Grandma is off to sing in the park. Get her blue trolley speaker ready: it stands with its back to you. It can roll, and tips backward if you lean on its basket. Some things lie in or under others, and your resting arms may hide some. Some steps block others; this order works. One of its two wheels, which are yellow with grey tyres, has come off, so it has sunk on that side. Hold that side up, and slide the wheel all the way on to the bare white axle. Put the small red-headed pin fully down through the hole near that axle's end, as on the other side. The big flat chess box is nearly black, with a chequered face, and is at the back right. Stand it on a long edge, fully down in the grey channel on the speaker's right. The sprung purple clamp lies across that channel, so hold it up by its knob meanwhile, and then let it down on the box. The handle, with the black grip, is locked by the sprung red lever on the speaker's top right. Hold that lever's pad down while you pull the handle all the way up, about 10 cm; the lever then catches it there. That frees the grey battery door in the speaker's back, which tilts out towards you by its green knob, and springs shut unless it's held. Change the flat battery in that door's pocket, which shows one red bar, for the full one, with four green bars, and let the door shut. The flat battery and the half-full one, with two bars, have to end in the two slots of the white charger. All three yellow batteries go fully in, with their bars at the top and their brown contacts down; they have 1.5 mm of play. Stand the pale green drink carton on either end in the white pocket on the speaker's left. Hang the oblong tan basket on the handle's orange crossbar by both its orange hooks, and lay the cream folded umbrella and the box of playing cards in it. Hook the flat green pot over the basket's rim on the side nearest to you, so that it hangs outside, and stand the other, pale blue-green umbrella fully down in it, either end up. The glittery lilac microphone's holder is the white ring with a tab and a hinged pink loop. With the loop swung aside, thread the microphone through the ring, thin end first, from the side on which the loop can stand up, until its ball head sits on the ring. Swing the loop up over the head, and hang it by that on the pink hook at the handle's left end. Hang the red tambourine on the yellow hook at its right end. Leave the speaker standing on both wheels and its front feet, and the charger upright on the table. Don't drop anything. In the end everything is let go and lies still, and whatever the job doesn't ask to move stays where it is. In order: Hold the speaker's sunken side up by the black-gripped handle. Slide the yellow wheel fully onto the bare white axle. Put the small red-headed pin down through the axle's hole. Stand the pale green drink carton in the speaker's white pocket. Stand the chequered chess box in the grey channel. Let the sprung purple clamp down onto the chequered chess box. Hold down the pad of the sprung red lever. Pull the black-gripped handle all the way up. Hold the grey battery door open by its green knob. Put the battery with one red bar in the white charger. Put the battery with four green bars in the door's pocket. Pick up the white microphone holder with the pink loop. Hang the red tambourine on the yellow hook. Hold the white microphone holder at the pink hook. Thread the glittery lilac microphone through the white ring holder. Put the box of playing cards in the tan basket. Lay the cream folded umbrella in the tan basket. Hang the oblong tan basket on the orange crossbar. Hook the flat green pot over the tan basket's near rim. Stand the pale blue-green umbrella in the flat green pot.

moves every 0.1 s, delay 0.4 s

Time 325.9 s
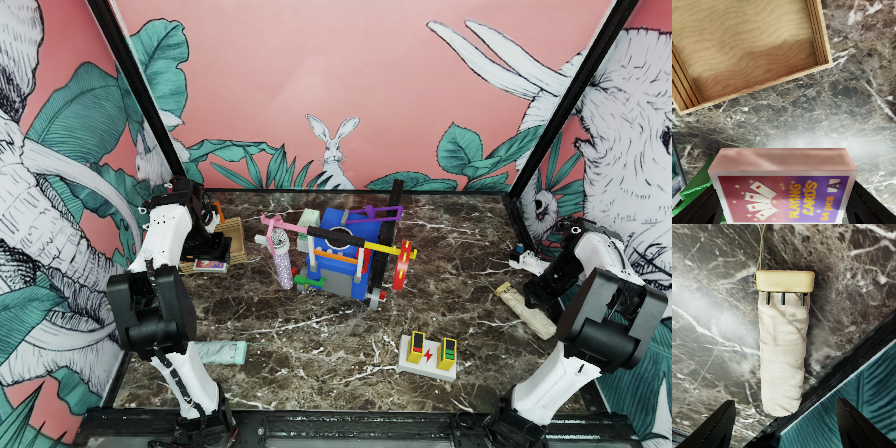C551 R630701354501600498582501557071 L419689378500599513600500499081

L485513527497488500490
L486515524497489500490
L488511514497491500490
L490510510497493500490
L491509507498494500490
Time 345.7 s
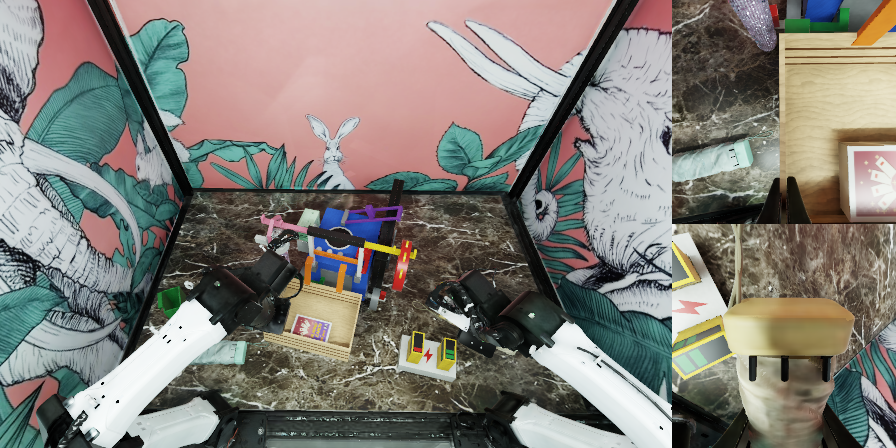C551 R575678328518589542546455577041 L466676331505594534597504475003

L506495505504504496497
L505495504504503496497
L505496503503503496497
L504496503503503496497
L503496503503503497497
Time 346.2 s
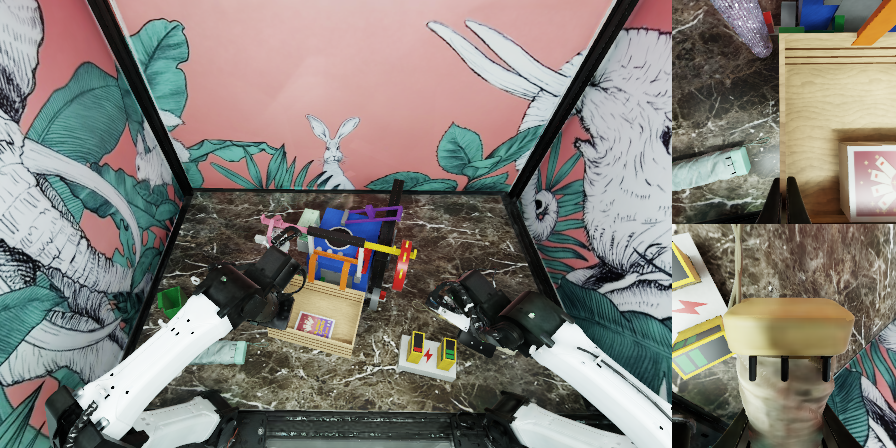C551 R575678328518589542546455577041 L467677333506594534596504474003

L502497501502502498497
L501498499
hold
hold
hold
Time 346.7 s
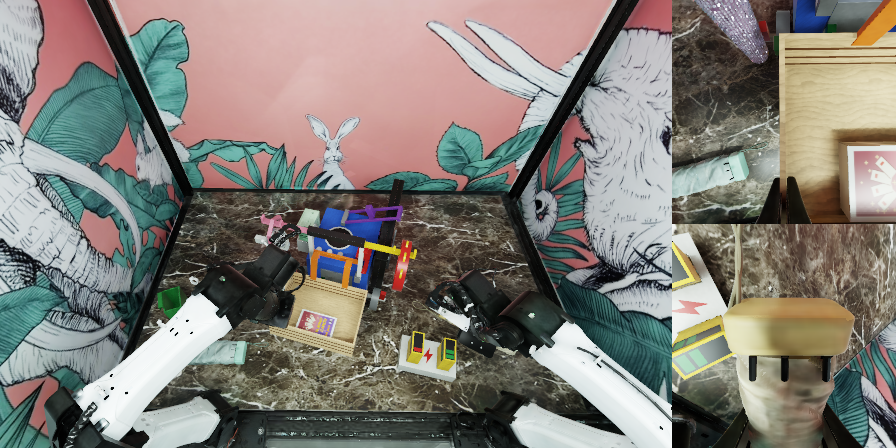C551 R575678328518589542546455577041 L468676335509593536596502472003

hold
hold
hold
hold
L502500507
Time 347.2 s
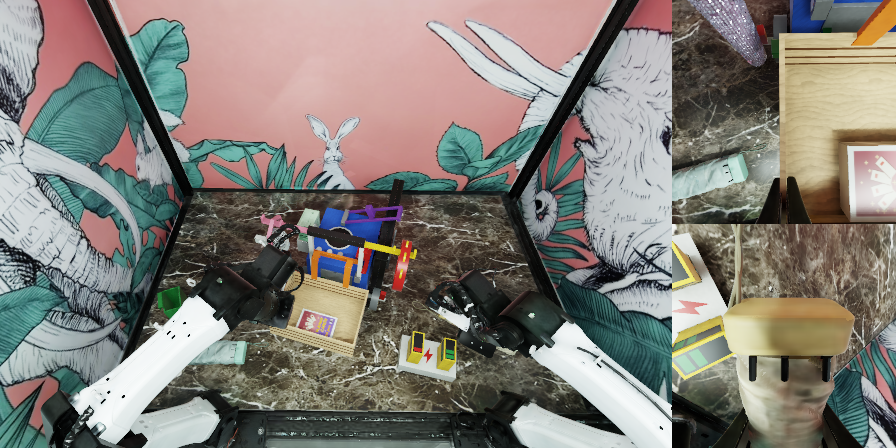C551 R575678328518589542546455577041 L468676334510593536596501471003

L504499514500500499497
L506499521
L508497525500500498497
L510494525
L511492524502501497497
L509497518502501497497
L507501514
L505506510
L504511507
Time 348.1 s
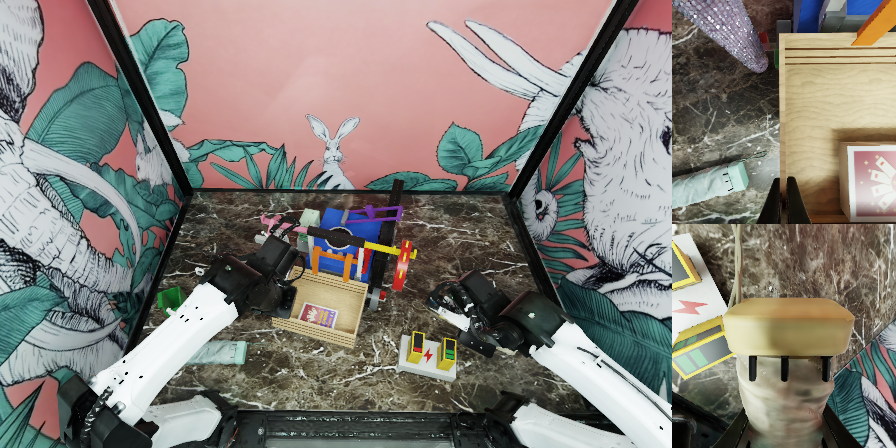C551 R575678328518589542546455577041 L470677340509594534596500472003

L503515504501500500497
L501516503502500500497
L502510504
L501511504503500500497
L500512503503500500497
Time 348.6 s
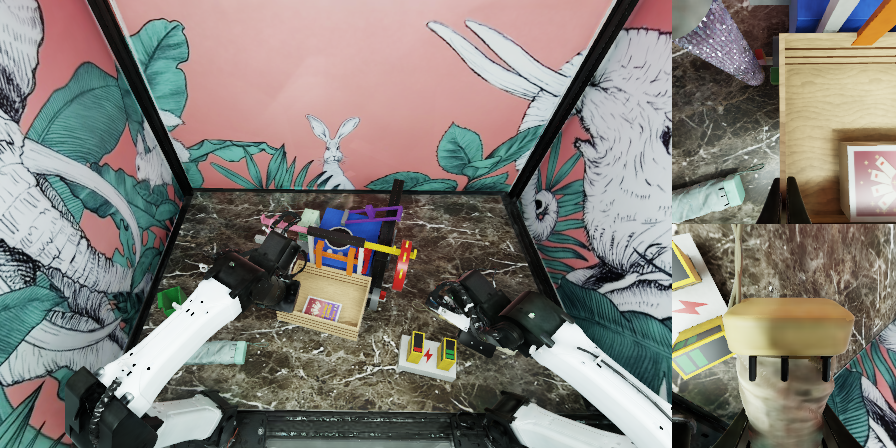C551 R575678328518589542546455577041 L471680343511593535596499472003

L500514503503500500497
L499515503504500501497
L499515503504500501497
L499515503505499501497
L499512503503499501497
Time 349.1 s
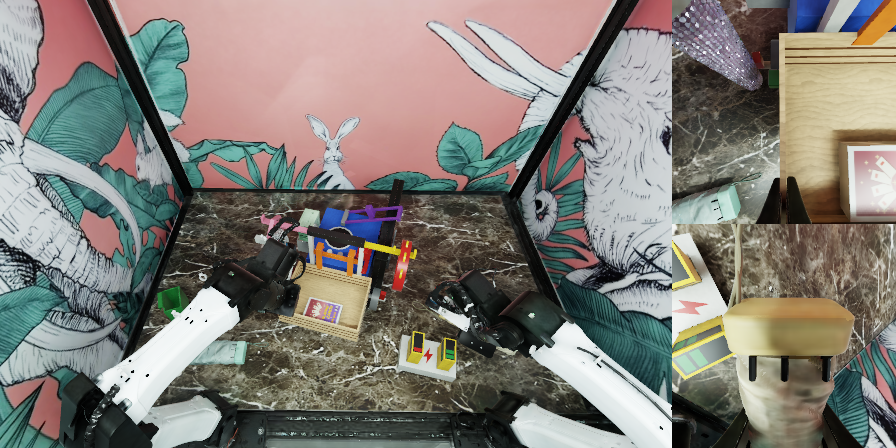C551 R575678328518589542546455577041 L471682344515590541596497471003

L499509503
L499504503
L500501504
L500501504
L501501504
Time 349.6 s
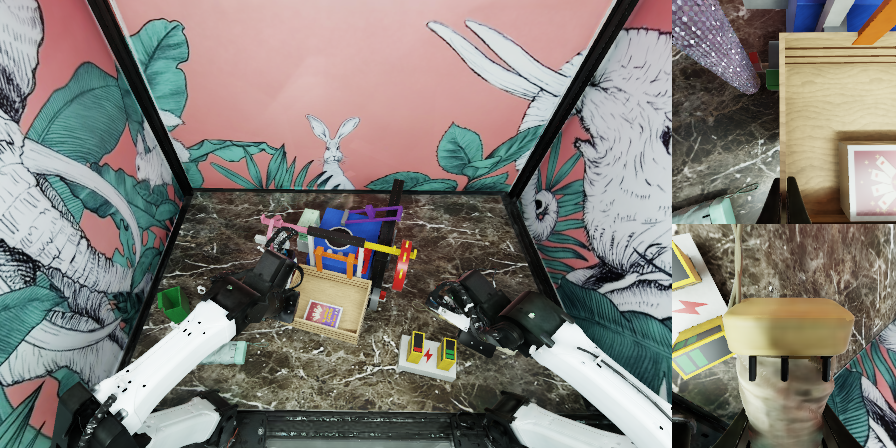C551 R575678328518589542546455577041 L471686343516588544596497471003

L501501503
L501501502
L501500502
L501501502
L501500502
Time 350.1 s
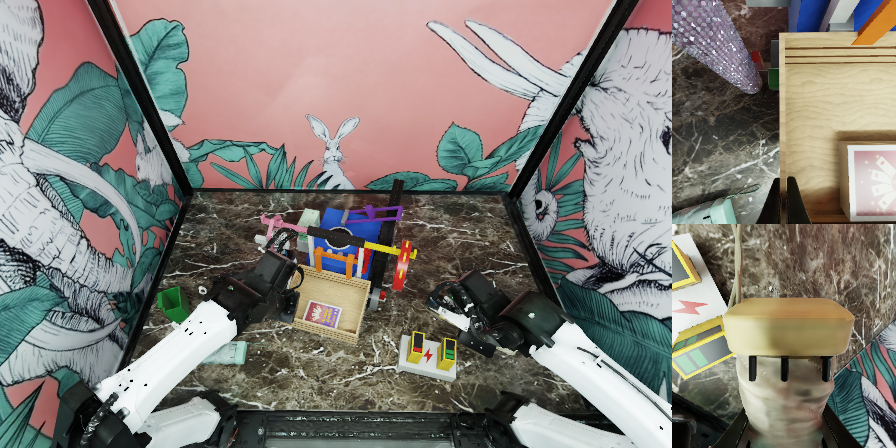C551 R575678328518589542546455577041 L471686344515588545596498471003

L501500502
L501501502
L501500502
L501500502
hold
L501500502
L501500502500500500529
L501500502500500500529
L500500500500500500520
L497499495
L496500493
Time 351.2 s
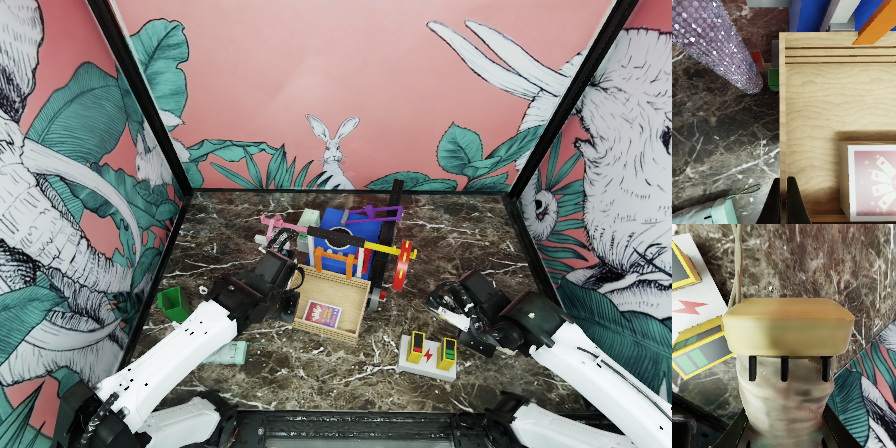C551 R575678328518589542546455577041 L471686344515588546596498471011

L496500493
L496500494
L496500495
L495487489
L494475484
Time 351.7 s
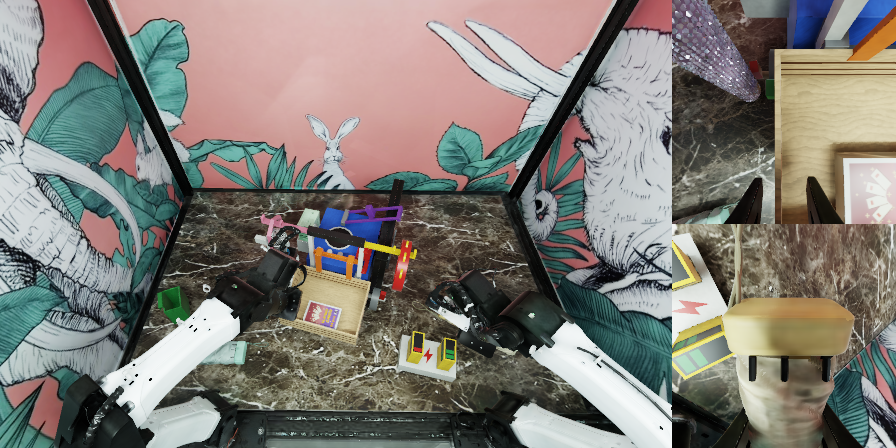C551 R575678328518589542546455577041 L472686346516587547596498471031

L496474486
R491496495 L493470485500498500500
R483491490500499502490 L489472482498497502500
R479488489 L487473481498496502500
R477485487501500502490 L483479487499491501500
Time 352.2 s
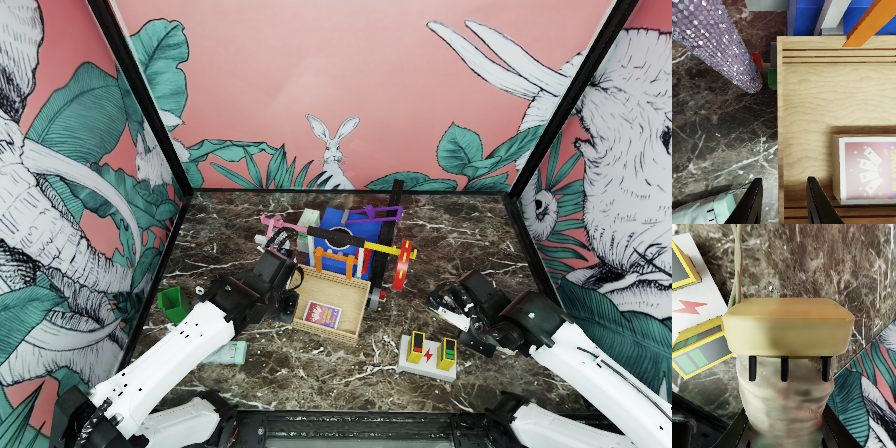C551 R575678328518589542546455577041 L471679342517587547596497471031

R474485484501501501490 L478490493499486501500
R471484482501501500490 L476497497498483501500
R484489488502503499490 L482499500499487501500
R483492492502504498490 L481498503500485500500
R479493495502504497490 L481497505501483499500
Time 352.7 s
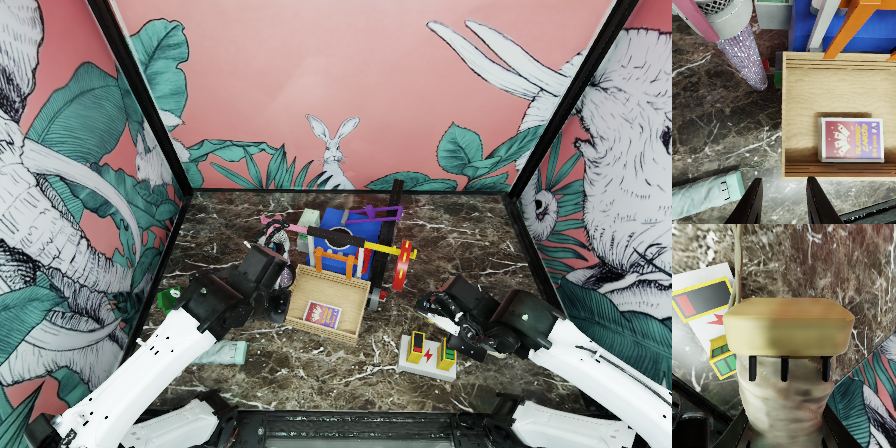C551 R564674323511590542543458580041 L468670337515586548597497476031

R468492494502501496490 L478497506501481499500
R462493500503501497490 L477498507500480499500
R463494506504502497490 L477499507500480499500
R464495510504502496490 L477501507500479500500
R478496509504502496490 L484501506500485500500
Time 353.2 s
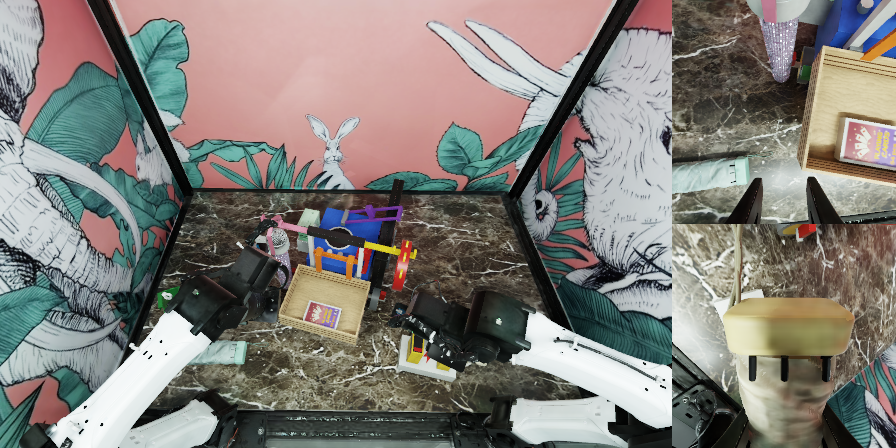C551 R551670319510591541541459581041 L461670337506587549600496494031

R478495510504500497490 L484503506499485501500
R477493513505499498490 L483505507497484501500
R467490517505497499490 L480507509496481501500
R476494513505497499490 L485506507497486501500
R475493512504495500490 L484506507498486501500
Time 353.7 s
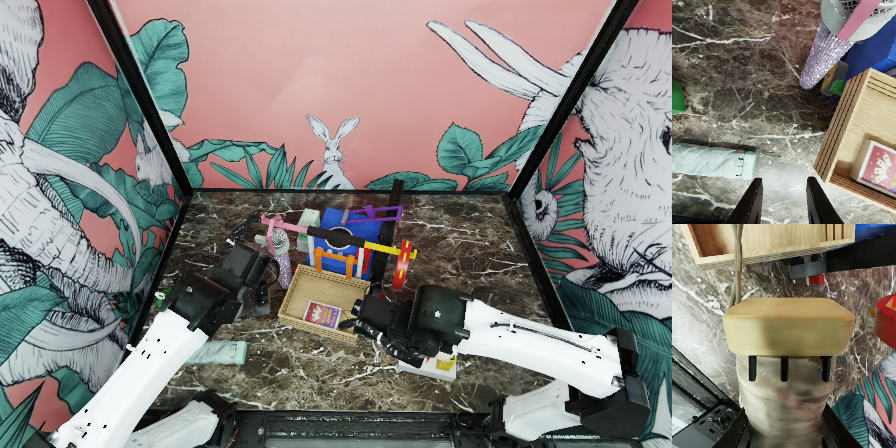C551 R536669321512590541542458580041 L455670339498587549599494515031

R473490512504493501490 L483506507498484501500
R463486514504492503490 L480509508496481502500
R474491511504493501490 L485507506497486502500
R472494510503492501490 L484507506497486502500
R469494510503490501490 L482506506497484501500
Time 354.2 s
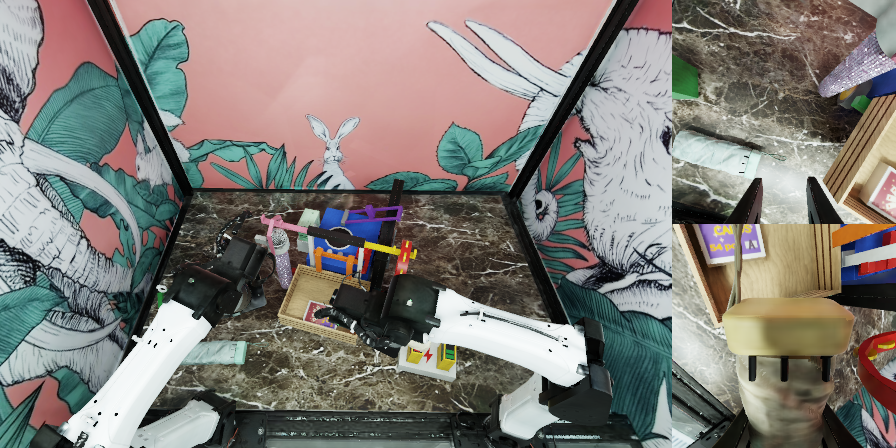C551 R524666325508590544542457580041 L449672341490589545594494533031

R460492513503488503490 L478509508496481501500
R470495510502491502490 L484507506497486502500
R470499513502491501490 L484507505497486501500
R469502518501491500490 L483506505498485501500
R462504523502490501490 L478508507497481501500
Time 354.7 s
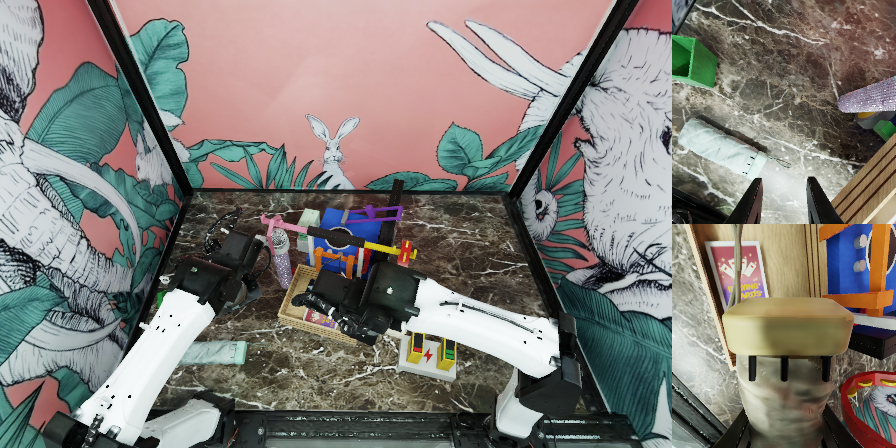C551 R511662330499588547537457582041 L444674343482590539586496551031

R463508530502491501490 L478509507497480501500
R466510533502492500490 L478508507498480501500
R467510535502492499490 L478507506498480501500
R476512535502493499490 L475508507499477501500
R485515534502494499490 L471509508499474501500
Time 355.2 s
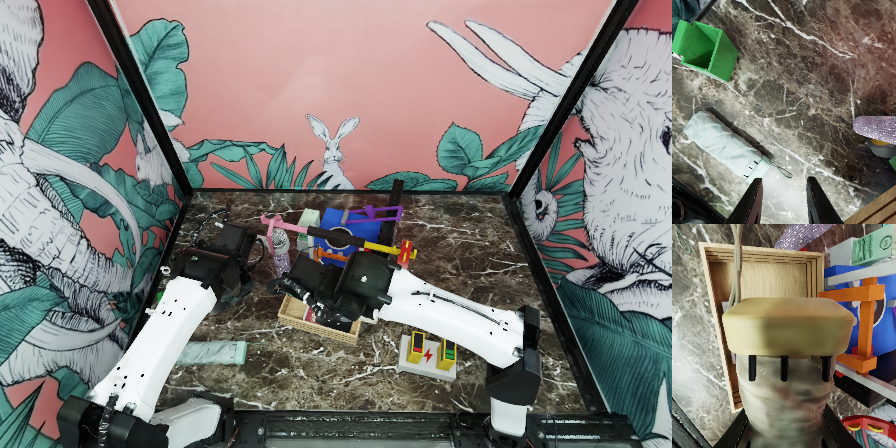C551 R497663338493588548530456585041 L438677346475592531573497568031

R494511522501495499490 L469511508499472502500
R495506513501496500490 L469511509499471502500
R494504504501496500490 L469511510499471503500
R493504501501496500490 L468512510499471503500
R494504500501497500490 L468513510498470504500
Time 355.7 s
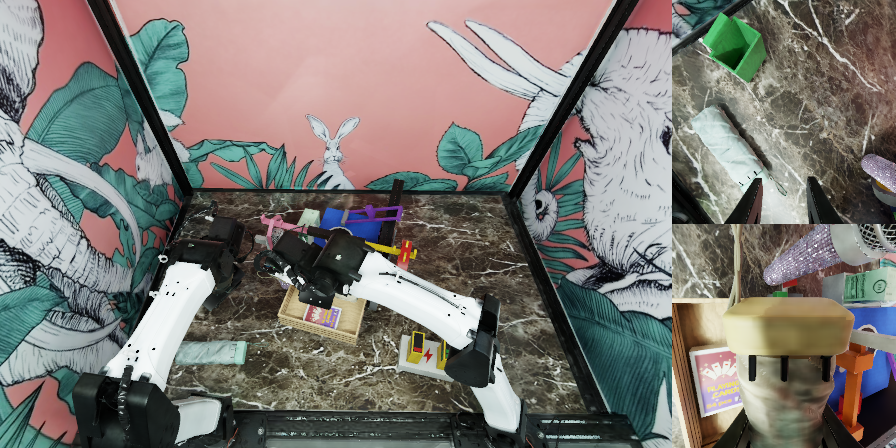C551 R491667350492587548527455585041 L430680348469592523553497585031

R494505500 L468515509498470505500
R496504500 L469515508497471506500
R497503499 L469515505496471506500
R498502499 L476510501496479505500
R499502499 L478510499496480506500
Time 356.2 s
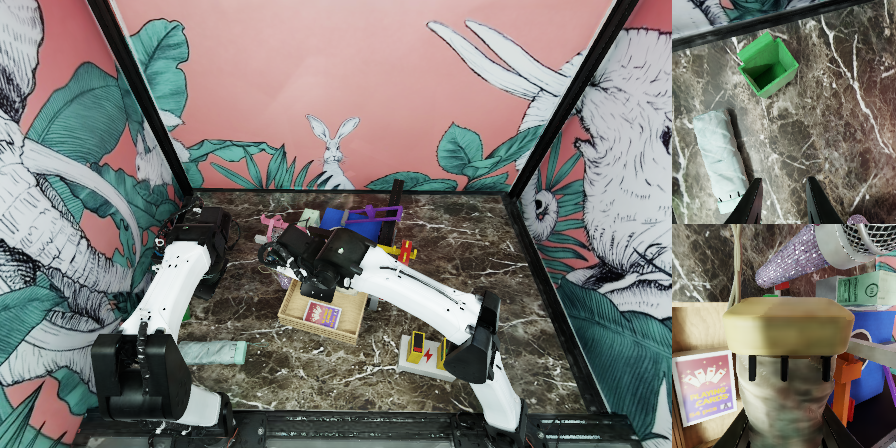C551 R491667352491587549525455585041 L418685355461592509516498599031

L480509496495482506500
L479510497494482505500
L482509495494486504500
L485508494494488504500
L487507493494489504500
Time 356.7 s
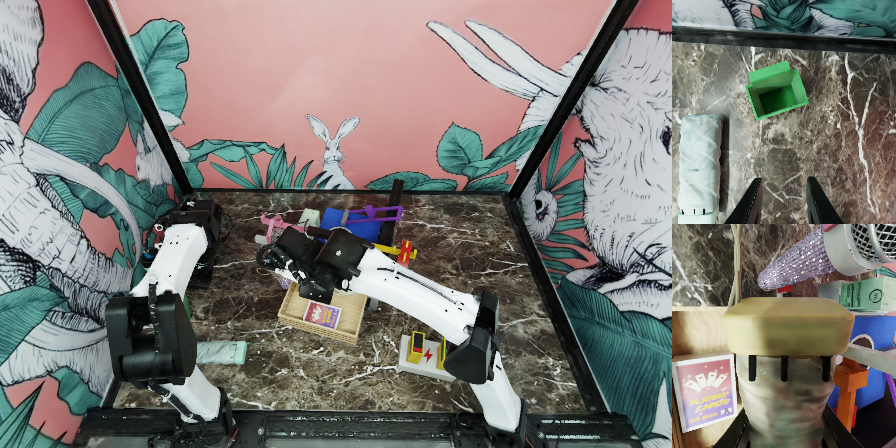C551 R490668352490587549524454586041 L411688358457590499492497600031

L486507494494489504500
L485508493493489504500
L486508492493490504500
L486508492493490503500
L489507491493493503500
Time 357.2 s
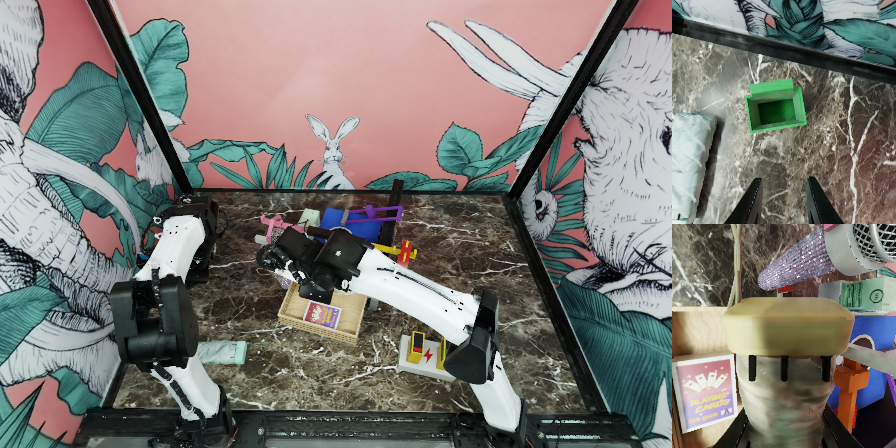C551 R490668352490587549524454586041 L406690360455589493476496597031

L491506491493495502500
L494505490493497502500
L495505490493498502500
L495505490492499502500
L495506490492499501500
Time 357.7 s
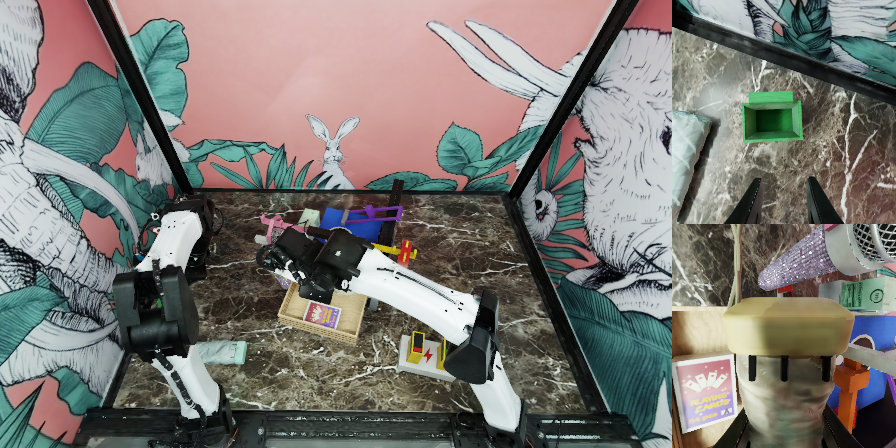C551 R490668352490587549524454586041 L404690361455589489468495595031

L496505492493499501500
L497502494496499501500
L498500497
hold
hold
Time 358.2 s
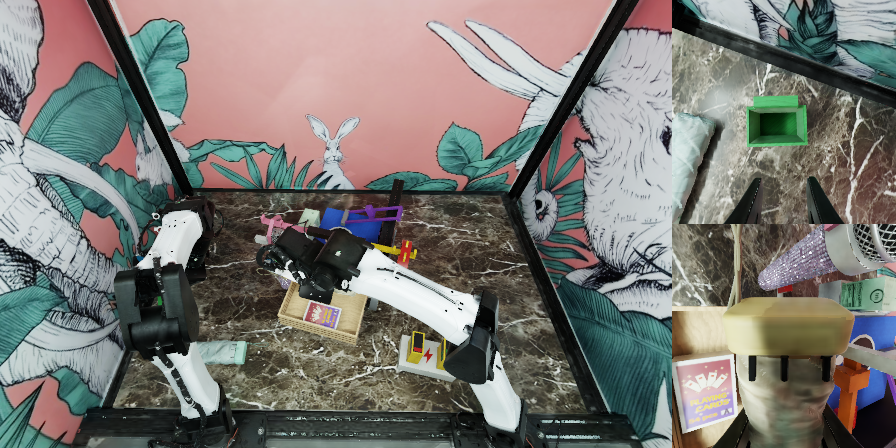C551 R490668352490587549524454586041 L403692359454587484467500594031

hold
hold
R502505503 L497510499500499500540
R504511506 L493520497500498500540
R504516507 L490528495500498500536
R502511507502501503490 L488532495500499499516
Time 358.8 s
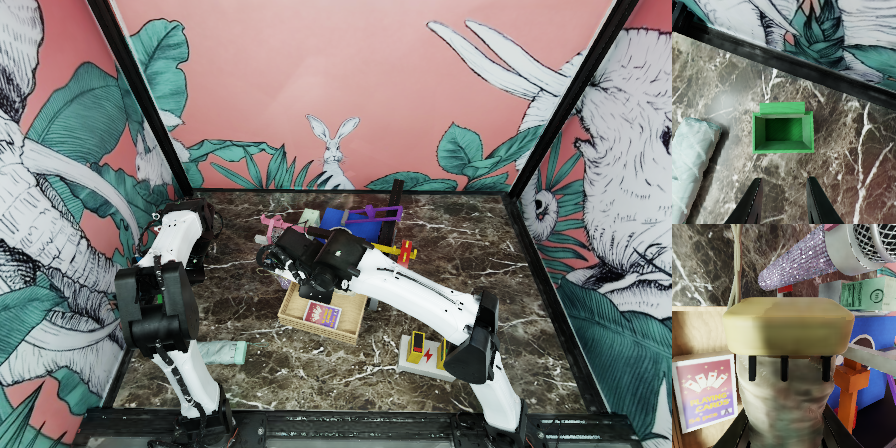C551 R490668352490587549524454586041 L402692359453587482467501594040

R500503508503502505490 L488531498501501499508
R498497508503502506490 L488528501
R498492508503502506490 L492523502501503500500
R500492506503502505490 L494520503501503500500
R502492505503502504490 L495518502501503500500
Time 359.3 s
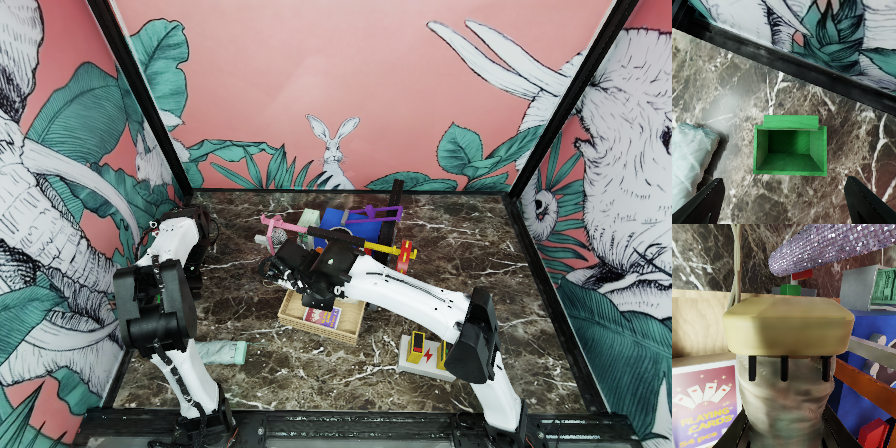C551 R492680351496589546521456587041 L398699356454587480462502593085

R503492504503502503490 L494517500500503500500
R502491504502502503490 L494516500
R502490504502502503490 L496513500500503499500
R503491504503502503490 L498510500499503499500
R504494504502502503490 L500508500499503499500
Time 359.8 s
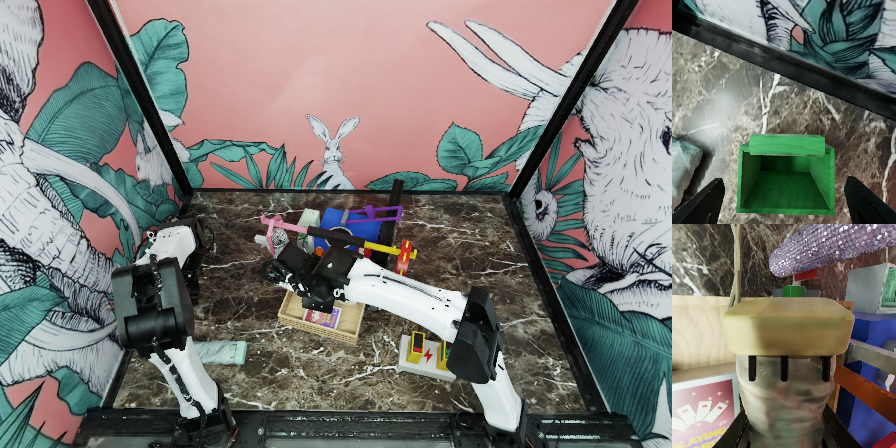C551 R491683352495588546522456587041 L395705355454587481462500593085

R505496504502502502490 L501507500
R503492505503502503490 L501507500
R502488505503502504490 L501507500
R502486505503502504490 L502506499
R502485505503502504490 L501504500
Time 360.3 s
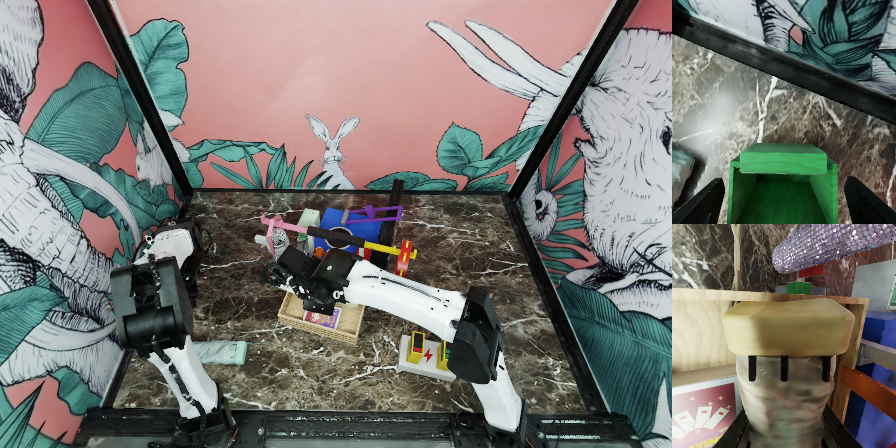C551 R492686352497589546521456587041 L394707356454587482463500593085

R502485505503502504490 L501502500
R502485505503502504490
R502487504503502503490
R501491503502502502490
R501497502
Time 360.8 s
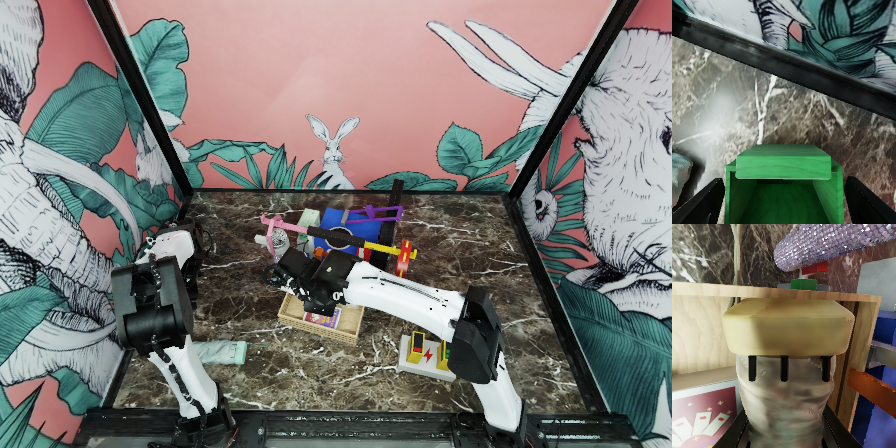C551 R492686352496589546522456587041 L394708355454587482465501594085

hold
hold
R501504502498502498490 L501500500500500500493
R502508503497504496490 L501500500500500500493
R502512503495504494490 L501500500500500500486
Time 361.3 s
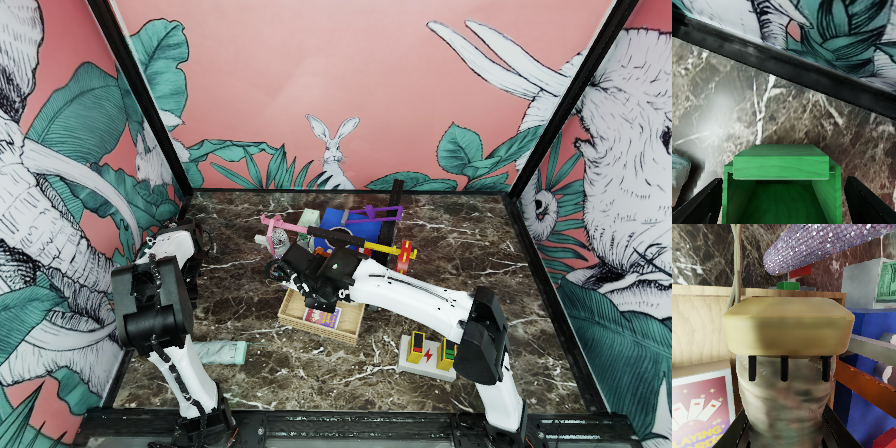C551 R493682353494587548524455586041 L394708355454587482465501594085

R501520502493504492490 L501500500500500500486
R503526500492503491490 L501500500500499500486
R504528498491502490490 L500500500500499500486
R504525497491502491490 L500500500500499500486
R501523496491502492490 L500500500500500500493
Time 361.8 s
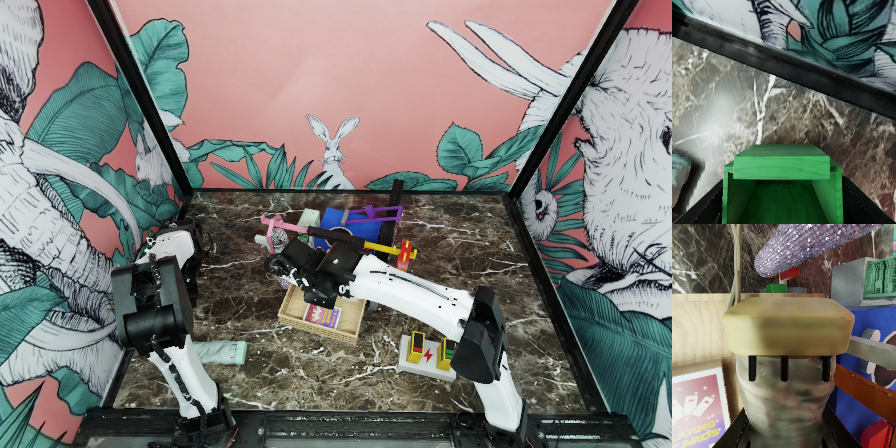C551 R492680355497588547528455585041 L394708355454587482465501594066

R501521495492501493490 L500500500500500500493
R502520493493500494490 L500500500500500500493
R502519493494499495490
R501517494494499496490
R500517494494499496490
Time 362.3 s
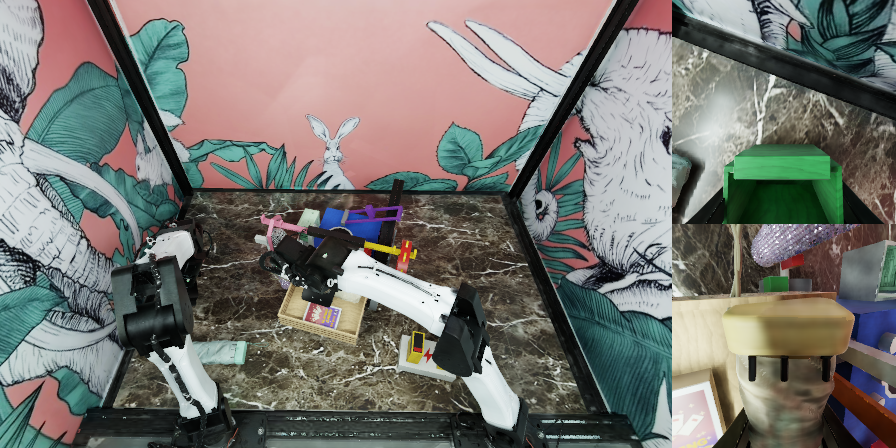C551 R493684356503590544528457586041 L394708355454587482465501594064

R500517494494499496490
R500515496495499497490
R500510497497499498490
R500504498
R500502499
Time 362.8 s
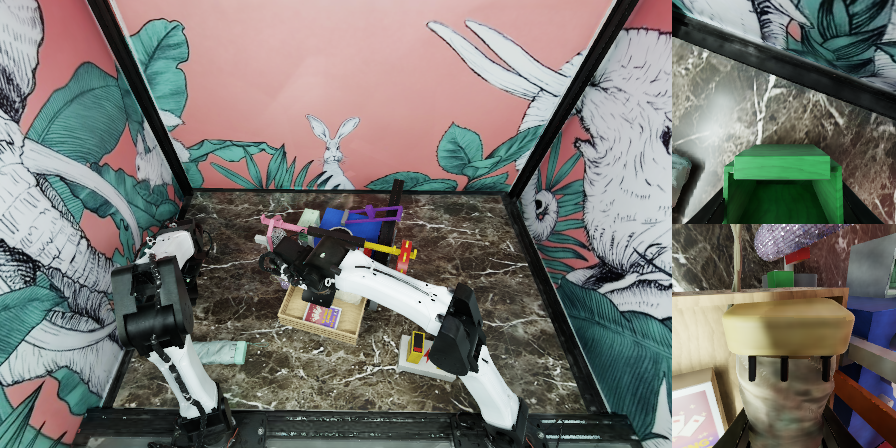C551 R493686355506591541527460587041 L394708355454587482465501594064

R500502499
R500502499
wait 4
R500501499500500499515 L500485500
R501501499500500499515 L500470499
R501501500500500499514 L500470500
L507463496503505501490
L515459489503510501490
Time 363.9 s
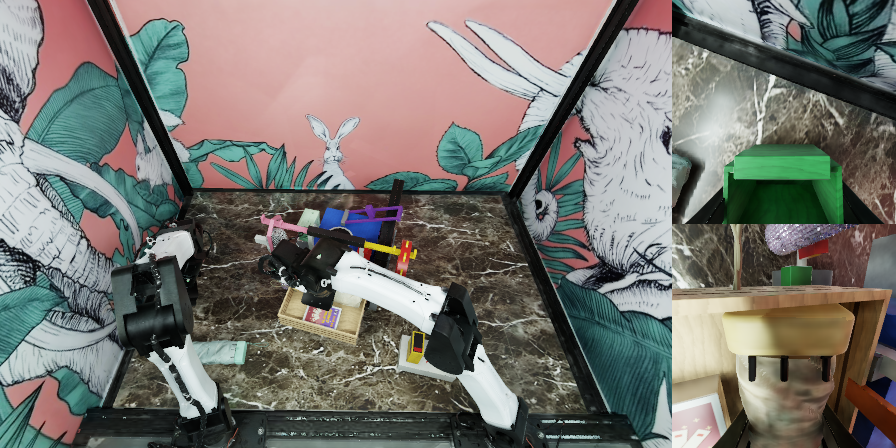C551 R493688355506592539526461588047 L394708355454587481465502594064

L515459487503511501490
R499489496503499503500 L522465482503517501490
R497478491507497506500 L526476476502521502490
R499477492507497506500 L522484479500518501490
R494460487508495510500 L520482486503519502490
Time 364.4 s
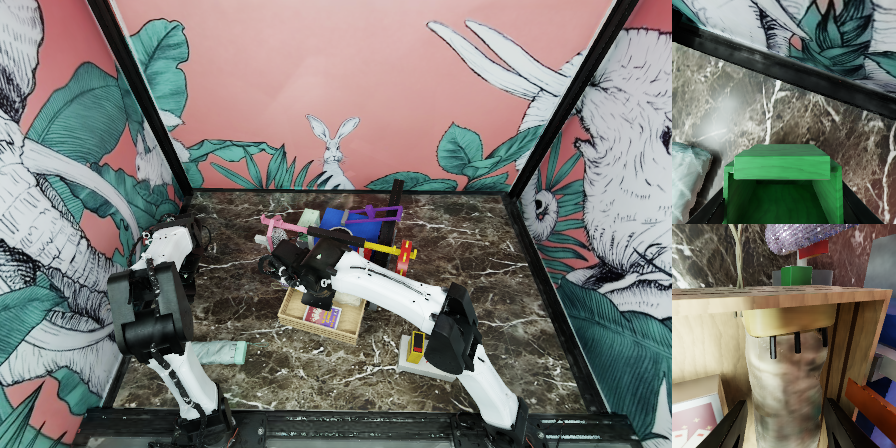C551 R493688355506592539526461588054 L397698354453587485470500595064

R490450483509494512500 L518482489504519503490
R491450485509495512500 L518486486503518503490
R501451480507495515500 L521482488505520503490
R511455477505495517500 L522481487505521504490
R513462479503496516500 L519484488504519504490
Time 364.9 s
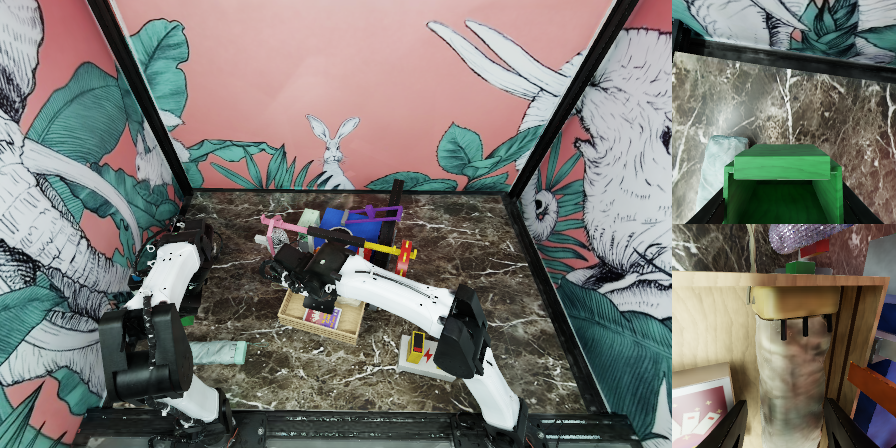C551 R493682350500590543525458587054 L408692344451587496494501600064

R512465477500496520500 L520483487503519504490
R513471474498495523500 L520484486502519504490
R516480472496495521500 L520485486501518505490
R517477472495495522500 L521484484501518505490
R515475473495495524500 L522485482500518505490
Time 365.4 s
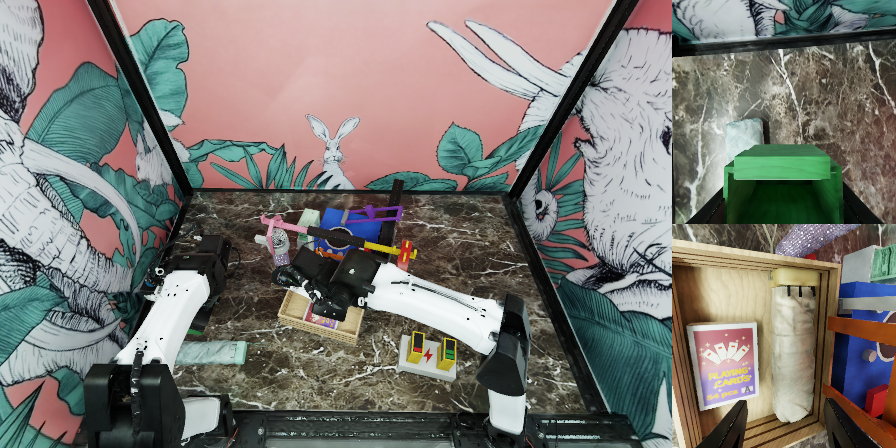C551 R498671343487588546527458587054 L417688339451587511515497599064

R515479473494495523500 L521487482500517505490
R518480473494496523500 L520488481501516505490
R519480473493496524500 L519489482501515505490
R518482473493496522500 L518490483501514505490
R519480472493496523500 L516490484502513505490
